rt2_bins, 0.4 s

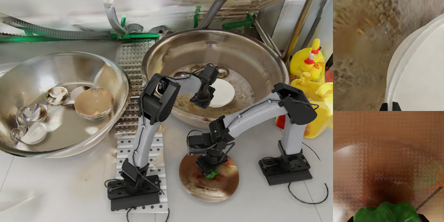R 21 4 31, 0 0 -100, 45 -89 0, 59. L 341 -63 83, 36 -36 -86, 61 -61 51, 6. Camera -436 254 944, 65 -11 -75, -16 -99 0

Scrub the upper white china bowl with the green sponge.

0 128 128 128 128 128 128 117 128 128 128 127 128 128 255
